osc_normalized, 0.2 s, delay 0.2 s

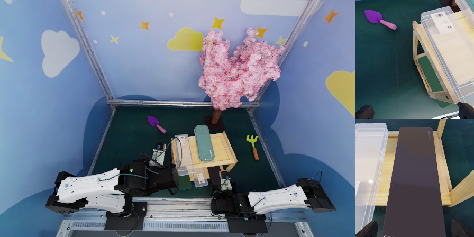R 130 -185 60, 80 11 -58, 15 -99 1, 84. L 137 119 286, 71 -16 -68, -20 -98 2, 91. Camera -123 57 899, 64 -1 -77, 1 -100 2

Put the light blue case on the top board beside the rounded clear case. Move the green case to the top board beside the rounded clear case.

[-0.027, 0.046, 0.080, -0.022, 0.011, 0.033, -0.99, -0.076, -0.078, -0.062, -0.035, 0.000, -0.003, -0.99]
